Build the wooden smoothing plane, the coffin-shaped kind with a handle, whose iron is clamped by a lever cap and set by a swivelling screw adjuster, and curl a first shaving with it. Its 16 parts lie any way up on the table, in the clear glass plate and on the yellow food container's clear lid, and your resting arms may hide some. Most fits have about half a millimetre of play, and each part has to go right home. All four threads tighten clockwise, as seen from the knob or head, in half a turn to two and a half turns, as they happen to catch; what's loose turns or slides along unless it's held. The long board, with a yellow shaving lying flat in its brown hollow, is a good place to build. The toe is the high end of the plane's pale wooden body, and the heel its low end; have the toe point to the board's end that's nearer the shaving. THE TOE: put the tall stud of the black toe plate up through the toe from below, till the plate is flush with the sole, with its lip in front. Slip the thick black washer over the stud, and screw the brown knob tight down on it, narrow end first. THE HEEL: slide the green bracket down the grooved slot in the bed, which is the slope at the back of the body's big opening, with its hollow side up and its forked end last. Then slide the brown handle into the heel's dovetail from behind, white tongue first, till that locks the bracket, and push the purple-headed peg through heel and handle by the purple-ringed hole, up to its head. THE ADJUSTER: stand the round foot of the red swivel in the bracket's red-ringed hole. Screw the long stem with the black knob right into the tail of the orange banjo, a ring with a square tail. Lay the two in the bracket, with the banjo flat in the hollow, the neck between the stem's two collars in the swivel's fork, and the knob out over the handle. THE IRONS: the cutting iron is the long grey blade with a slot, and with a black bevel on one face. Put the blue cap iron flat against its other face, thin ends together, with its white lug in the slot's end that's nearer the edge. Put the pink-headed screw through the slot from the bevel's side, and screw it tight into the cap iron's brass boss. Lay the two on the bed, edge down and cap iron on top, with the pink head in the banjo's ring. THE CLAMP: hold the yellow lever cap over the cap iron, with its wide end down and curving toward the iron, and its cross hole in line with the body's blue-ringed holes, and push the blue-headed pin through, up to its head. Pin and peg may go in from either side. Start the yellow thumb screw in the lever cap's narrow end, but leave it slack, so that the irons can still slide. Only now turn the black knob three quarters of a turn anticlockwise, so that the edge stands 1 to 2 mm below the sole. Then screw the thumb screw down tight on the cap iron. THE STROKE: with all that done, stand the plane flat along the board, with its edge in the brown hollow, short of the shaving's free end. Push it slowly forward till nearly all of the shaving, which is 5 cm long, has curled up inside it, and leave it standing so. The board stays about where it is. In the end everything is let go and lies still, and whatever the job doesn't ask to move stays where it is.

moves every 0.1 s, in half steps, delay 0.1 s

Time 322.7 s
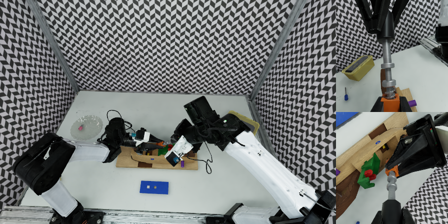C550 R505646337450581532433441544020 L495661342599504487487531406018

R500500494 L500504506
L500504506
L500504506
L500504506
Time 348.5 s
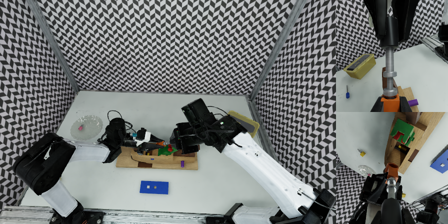C550 R503649336449580532517546413021 L495662342599505489489531406018

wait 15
R500500500
hold
hold
R500500500500500500514
R500500500500500500510
R500500500500500500509
R498494502 L500506502
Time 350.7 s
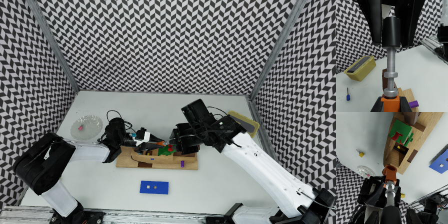C550 R503650336450581531517544412031 L495660342599503488488533406018

R498490502 L500510504496498504490
R498490502 L500510504494498504490
R498490502 L500510504494498504490
R502492506 L500510502496498504490
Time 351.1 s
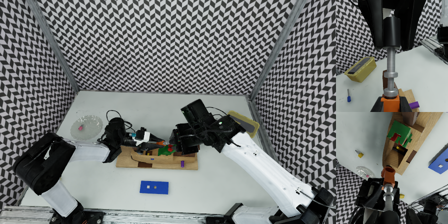C550 R503650336450581531517544412031 L495660342599503488488533406018

R504494510504502502500 L500510502
R502494508528466489500 L500506502
R502494506551430474500 L500504502
R500494506570400461500
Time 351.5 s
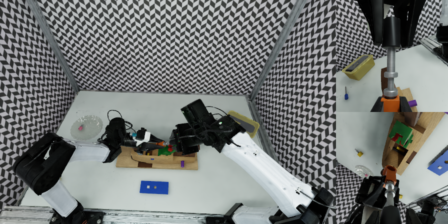C550 R503650336450581531530549418031 L495662342599505488487530406018

R500494506580386454500
R500494506584378452500
R500494506586372450500
R500494504588370450500
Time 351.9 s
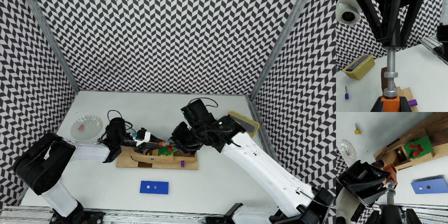C550 R503650336449580531575559469031 L495662342599505488487531406018

R500494504590370450500
R500494506590370450500
R500494506590370450500
R500490506590370450500
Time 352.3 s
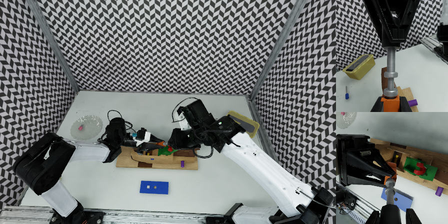C550 R503650337449581530583537542031 L495662342599505488488531406018

R500490506590370450500
R500490506590370450500
R500490506590370450500
R500490506590370450500
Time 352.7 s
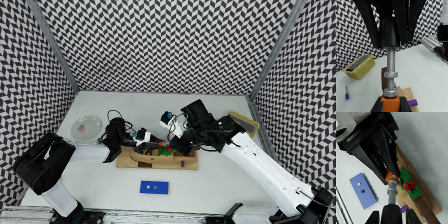C550 R503650337449581530542494590031 L495662342599505488488531406018

R500490506590370450500
R500490506590370450500
R500490506590370450500
R500490506590370450500
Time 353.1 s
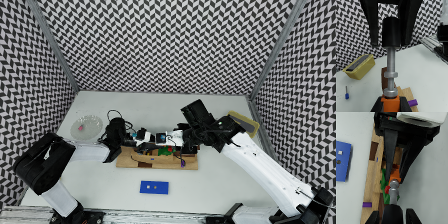C550 R503650337449581529477454586031 L495662342599505488488531406018

R500490506590370450500
R500490506567406465500
R500490506543442480500
R500492504524472491500
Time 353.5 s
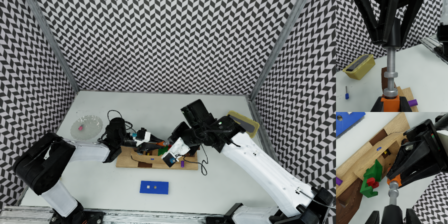C550 R503650337449581530432441544031 L495662342599505488488531406018

R500492504514486497500
R502492502508494500500
R502492502506496502500
R502494502
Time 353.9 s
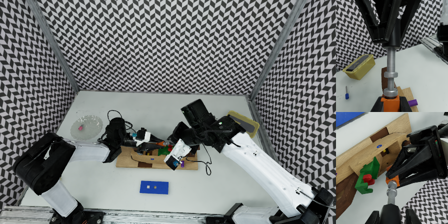C550 R503649337449580531428440536031 L495662342599505488488531406018

hold
hold
hold
hold
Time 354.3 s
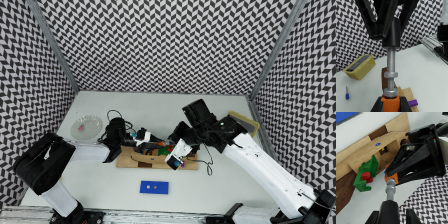C550 R503649337448580532428440535031 L495661342599504488488531406018

R498502494
R495504488
R495504488498500500469
R496500492498500500469
R498498496498502500480
R498498496498502500480
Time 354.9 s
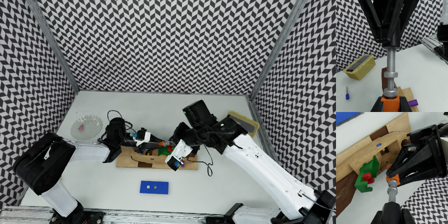C550 R503649337448580532428440535021 L495661342599505488488532406018

R498498496498502500480
R496502496
R494504498
R494504498490512504490
R496504498482524511490
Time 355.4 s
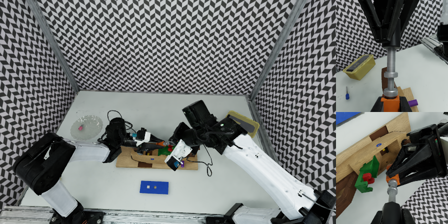C550 R503649337449580532429440537021 L495662342599505488488532406018

R496504498477534515490
R496504498473538517490
R496504498471542517490
R496502498471542517490
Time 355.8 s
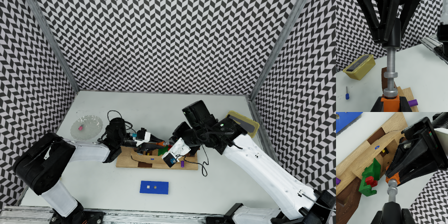C550 R503649337449580532441440555021 L495662342599505489488532406018

R496502498471544519490
R496502498471544519490
R496502498469544519490
R496502498471544519490
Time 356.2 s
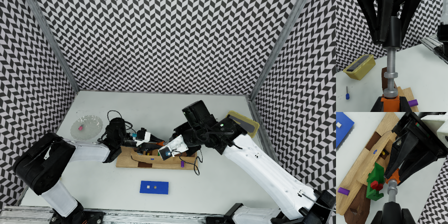C550 R503649337448580532460445573021 L495662342599505489488532406018

R496502498471544519490
R496502500471544519490
R496502500471544519490
R496502500471544519490
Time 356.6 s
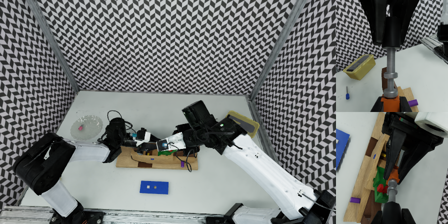C550 R503650337448579532482454587021 L495662342599505489488532406018

R496502500471544519490
R496502500471544519490
R496502500471544519490
R496502500471544519490
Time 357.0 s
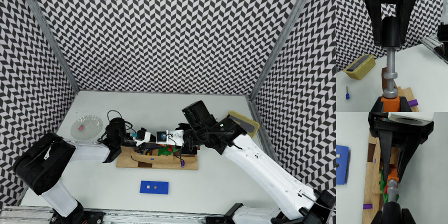C550 R503650337448579532505466594021 L495662342599505489488532406018

R496502500471544519490
R496502500471544519490
R496502500471544519490
R496502500471544519490
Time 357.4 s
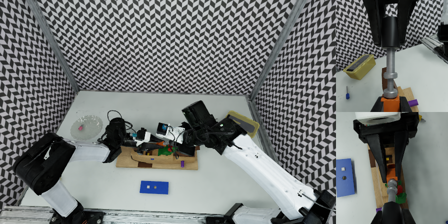C550 R503650337448579532527480594021 L495662342599505489488531406018

R496502500471544519490
R496502500471544519490
R498502500471544519490
R498502500471544519490
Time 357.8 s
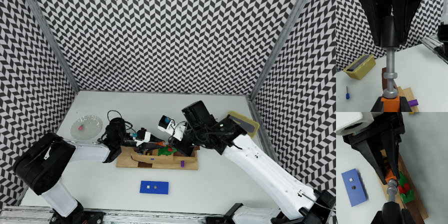C550 R503650337448579532548496588021 L495662342599505489488531406018

R498502500471544519490
R498502500471544519490
R498502500471544519490
R498502502471546519490
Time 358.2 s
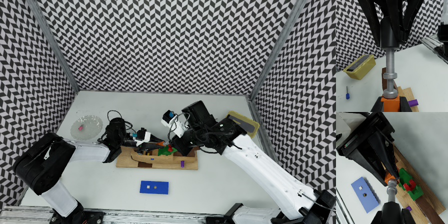C550 R503650337448579532565512575021 L495662342599505489488531406018

R498500500471546517490
R498502500471544517490
R498502502471544517490
R498500502471544517490
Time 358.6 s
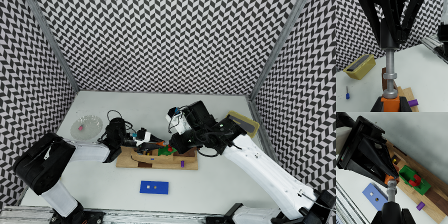C550 R503650337448579532578528556021 L495662342599505489488531406018

R498500502471544517490
R498500502471544517490
R500502502471544517490
R500502502471544517490
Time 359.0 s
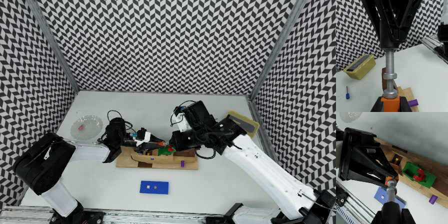C550 R503650337448579533584542534021 L495662342599505489488532406018

R500502502471546517490
R500502502469546517490
R500502502469546517490
R500502502471546517490
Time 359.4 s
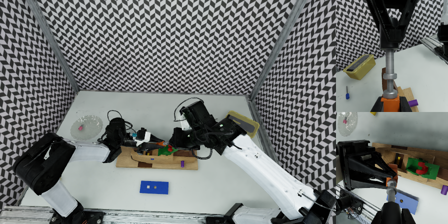C550 R503650337448579533585552510021 L495662342599504489488531406018

R500502502471546517490
R502502502471546517490
R502502502471546517490
R502502502469546517490
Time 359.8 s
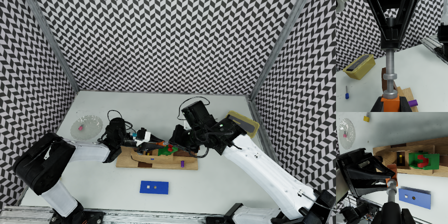C550 R503650336448579533579559485021 L495662342599505489488531406018

R502502500469546517490
R500500500500500500490
R500500500500500500490
hold
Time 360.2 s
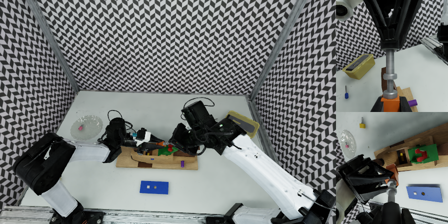C550 R503650336448579533574561472021 L495662342599505489488530405018

hold
hold
L500498500500500500516
L500498500500500500516
L500498500500500500514
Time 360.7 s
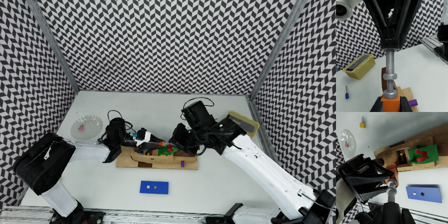C550 R503650336448579533574561472021 L495662342599505489488531406032

hold
hold
hold
L484498503
L470498503
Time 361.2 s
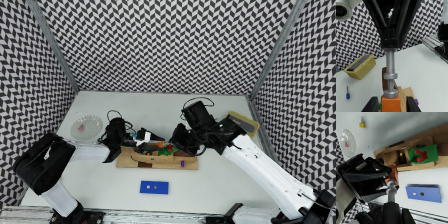C550 R503650336448579533574561472021 L495662342599505489488532406032

L462498502
L472500493
L477502489
L479504489
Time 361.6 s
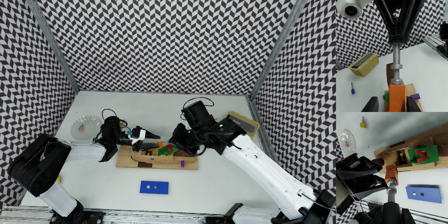C550 R503650336448579533574561472021 L490661344600504491490532406033

L479506489
L479504489
L479504489
L479504489
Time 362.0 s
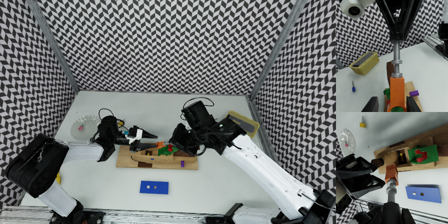C550 R503650336448579533575561472021 L487661345600504491490531406033

L483504489
L489504488
L493506488
L495506488
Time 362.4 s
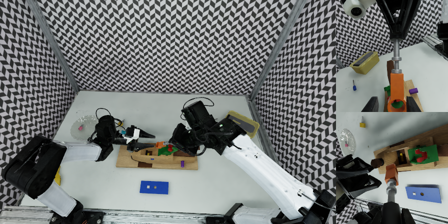C550 R503650336448579533575561472021 L485661345599504491490531406033

L497506488
L497506488
L497504488
L498504490
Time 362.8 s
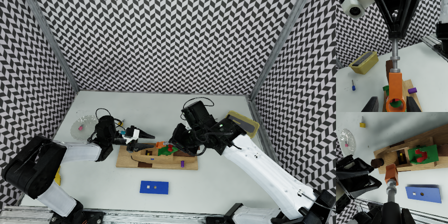C550 R503650336448579533575561472021 L485661344599504490489531405033

L500500494
hold
hold
hold
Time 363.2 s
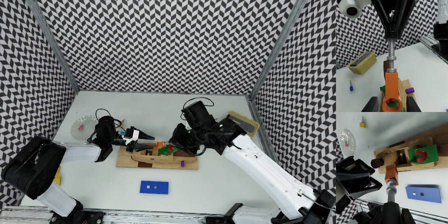C550 R503650336448579533575561472021 L485661343599504489488530406033

R496510510494498502490 L500502504500492504500
R493522518488496505490 L498506506500486508500
R486544535476492509490 L492516508501474518500
R482558545468490511490 L487528515499466526500
R480542537477490513490 L491532514497470522500
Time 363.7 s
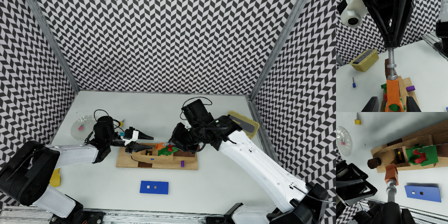C550 R503657340447582523574558466021 L483660343600509497495532405033

R481528531483490517490 L489542513497472526500
R485512529491490520490 L486550509495476526500
R491514532491492520490 L484546505497478526500
R493522530489492517490 L486538505499480524500
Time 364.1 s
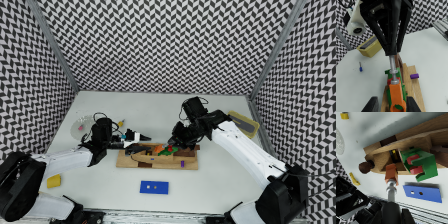C550 R503663344442580513572558461021 L481664344598520509502532405033

R491516520493492514490 L490532504499486518500
R495512512495494512490 L492530502497488516500
R498508508498496510490 L492526502499490514500
R502512508498496508490 L494522500499492512500
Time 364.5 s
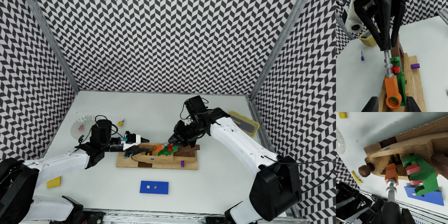C550 R503666346438578509569560461021 L479668344595527514505531405033

R504518506496496506490 L494516500500492510500
R506520506496496506490 L496518500500494510500
R506522506494498506490 L494516498500494510500
R504520504494498504490 L498514500500494508500
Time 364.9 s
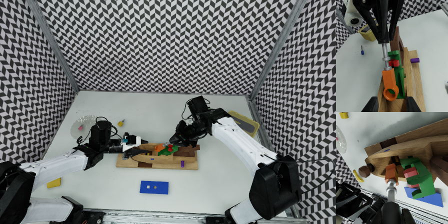C550 R504667347436577508569561460021 L478669344594531516506531405033

R500514504 L500510500500496506500
R496508502 L502508502
R496508502 L502506502
R496508502 L502506504
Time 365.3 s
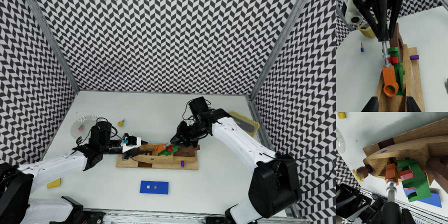C550 R505668347436577507568561460021 L477670343593533517506531405033

R498508502 L502504504
R498506502 L502502502
R500504502
hold
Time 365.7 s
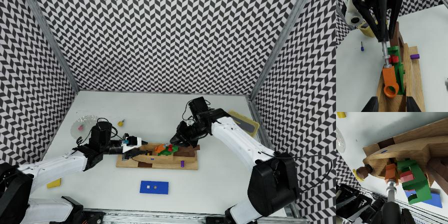C550 R504669347435576506568561460021 L477670343593533518507532405033

hold
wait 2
R502504500
R504508498
R508510498
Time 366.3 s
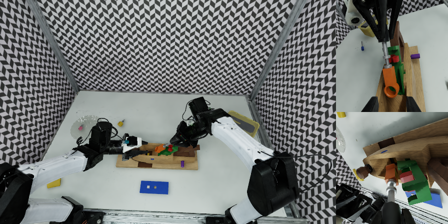C550 R504670347435576506568561460021 L477670344592534518507532405033

R508508500
R508504502
R508502502
R504500500
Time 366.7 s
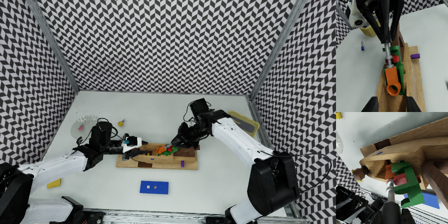C550 R506671347435576505568561459021 L477670344592534518507532405033

hold
R500496498
R500496498
R500496498
R500494500
R500494500
R500494500
R500494500
R500496500
R500496500
R500496500
R500496500
R500496500
R500496500
R500496500
hold
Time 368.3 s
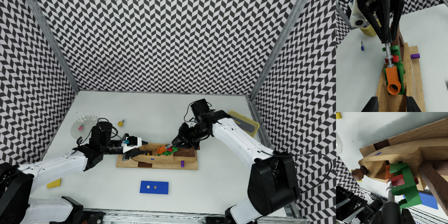C550 R506672347435576506568561459021 L477671344592534518507532405033

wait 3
R502500500
R506500500
R508502500
R510506498
R508508496
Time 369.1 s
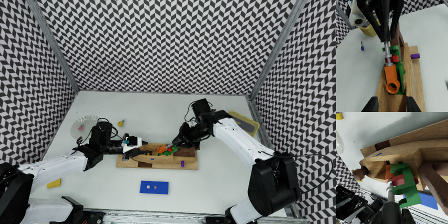C550 R507671348435576506568562460021 L477671344592534518507532405033

R508510496
R508512496
R506510496
R506510496
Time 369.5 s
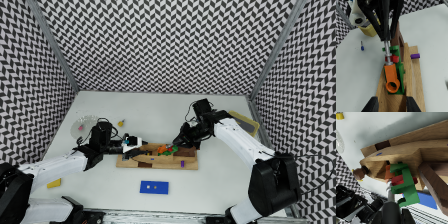C550 R507671348434575506567562460021 L477671344592534518507532405033

R506510496
R506510496
R506510496
R504510496
R504510496
